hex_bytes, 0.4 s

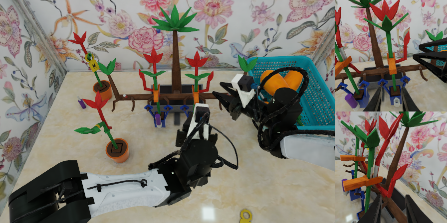R 135 493 439, -75 -2 66, 64 -22 73, 30. L 53 501 348, 9 6 99, 99 10 -9, 29. Camera 710, -4 80 59, 100 5 0

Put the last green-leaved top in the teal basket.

8715E67899767D77ECAC567B65165F4E376BC14AE2
